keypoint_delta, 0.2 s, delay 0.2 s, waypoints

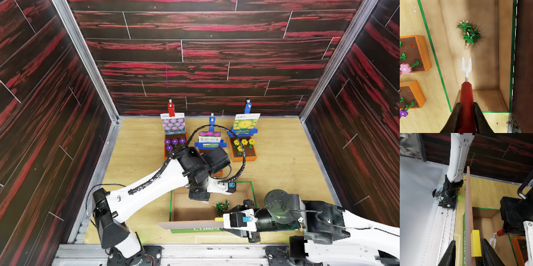R 67 599 159, -88 47 7, -4 -22 98, 33. L 8 694 292, 9 99 12, -12 13 -98, 18. Camera 914, 0 78 63, 100 0 0

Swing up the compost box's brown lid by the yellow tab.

R499500499500498506501500498 L418471509587475496581481468
